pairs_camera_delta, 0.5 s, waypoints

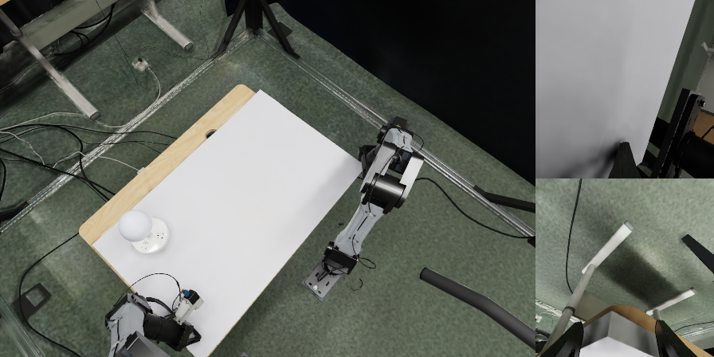R 332 -34 1146, -18 32 93, 3 95 -32, 64. L -201 452 927, 63 48 61, 70 0 -71, 0. Camera 1042, 0 -38 -92

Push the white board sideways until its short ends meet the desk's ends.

R: position x=-25 y=+21 z=+1 rotation rx=-3.1 ry=-4.6 rz=-0.2 grip=-1 | L: position x=+0 y=+24 z=-1 rotation rx=-3.5 ry=+1.2 rz=+2.2
